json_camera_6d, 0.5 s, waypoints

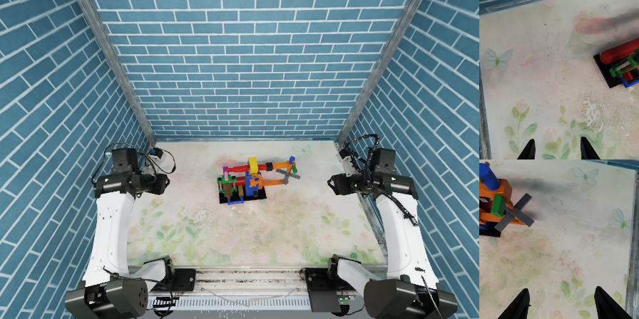R 359 80 717, -13 5 99, 97 -18 14, 59. L -284 79 720, 15 5 99, 97 18 -16, 40. Camera 861, -1 -64 -77
{"right": {"position": [0.359, 0.080, 0.717], "rotation": [-0.188, -0.982, 0.027, 0.973, -0.182, 0.138], "gripper": 0.059}, "left": {"position": [-0.284, 0.079, 0.720], "rotation": [0.189, -0.982, 0.023, 0.971, 0.183, -0.157], "gripper": 0.040}}

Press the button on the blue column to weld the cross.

{"right": {"position": [0.358, 0.078, 0.716], "rotation": [-0.192, -0.981, 0.019, 0.971, -0.187, 0.147], "gripper": 0.060}, "left": {"position": [-0.284, 0.079, 0.720], "rotation": [0.189, -0.982, 0.025, 0.970, 0.183, -0.158], "gripper": 0.040}}
